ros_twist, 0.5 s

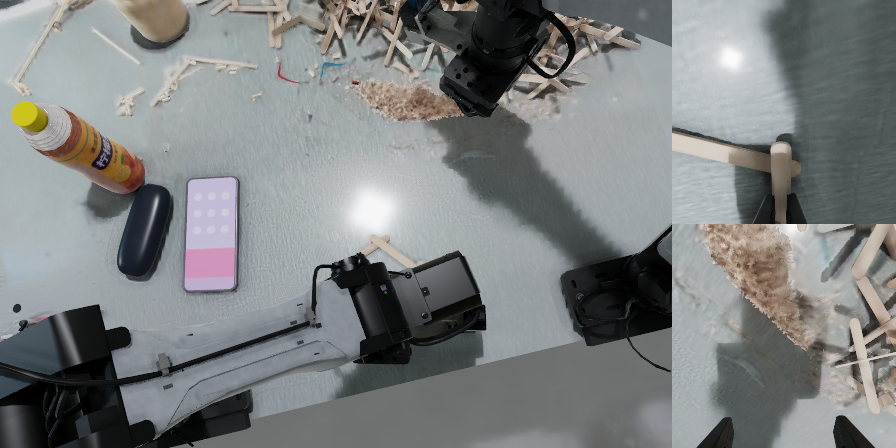R 266 -168 102, 0 -1 -100, 62 -78 0, 59. L 30 16 17, -2 -4 -100, -97 25 1, 8. Camera 11 6 707, 22 6 -97, -23 -97 -11

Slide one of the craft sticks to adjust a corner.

right_twist: {linear: {x: 0.000, y: 0.000, z: 0.000}, angular: {x: 0.00, y: 0.00, z: 0.00}}
right_gripper: {position: 0.060}
left_twist: {linear: {x: 0.015, y: -0.001, z: 0.001}, angular: {x: 0.00, y: 0.00, z: 0.00}}
left_gripper: {position: 0.004}
